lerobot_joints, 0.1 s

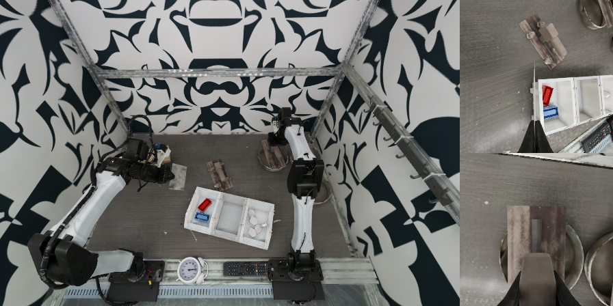R joints 1 136 133 -63 -4 -5, 555 -288 129, 39 8 -92, 12 -99 -3, 28. L joints -12 76 72 -57 22 -5, 302 178 223, 36 -46 -81, -28 -88 37, 2. Camera -121 -54 897, 63 0 -78, -1 -100 0
{"right_j1.pos": 0.8, "right_j2.pos": 136.4, "right_j3.pos": 133.1, "right_j4.pos": -63.4, "right_j5.pos": -3.7, "right_j6.pos": -5.5, "right_grip.pos": 30, "left_j1.pos": -12.1, "left_j2.pos": 75.8, "left_j3.pos": 71.8, "left_j4.pos": -56.7, "left_j5.pos": 22.3, "left_j6.pos": -4.7, "left_grip.pos": 2}

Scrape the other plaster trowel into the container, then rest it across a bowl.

{"right_j1.pos": 0.9, "right_j2.pos": 137.1, "right_j3.pos": 134.2, "right_j4.pos": -62.0, "right_j5.pos": -2.3, "right_j6.pos": -5.0, "right_grip.pos": 0, "left_j1.pos": -11.1, "left_j2.pos": 77.7, "left_j3.pos": 72.4, "left_j4.pos": -58.1, "left_j5.pos": 26.0, "left_j6.pos": -5.4, "left_grip.pos": 0}
